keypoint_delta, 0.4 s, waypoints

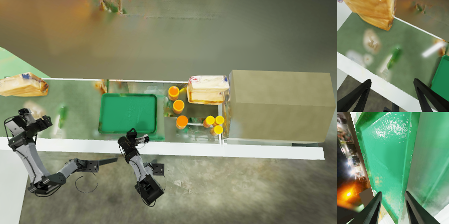R -227 1216 122, -3 68 73, 1 73 -68, 49. L -741 1020 164, -26 83 50, 89 0 45, 92. Camera 1262, 1 98 22, 100 -1 0

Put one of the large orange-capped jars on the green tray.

R534401510485524488532517470 L500502500497500496505500500
